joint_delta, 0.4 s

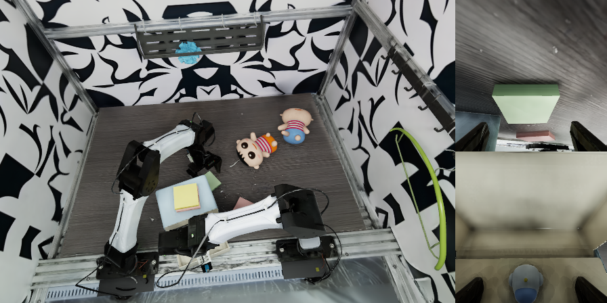R joints 91 105 77 -51 28 -109, 77 70 91, 47 16 -87, -29 96 1, 87. L joints -36 132 104 -72 25 -69, 294 13 34, -33 -26 -91, 59 -80 1, 78. Camera -170 -38 909, 55 -3 -83, -8 -100 -2

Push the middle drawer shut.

R550467485455501573501 L500500499499500500499
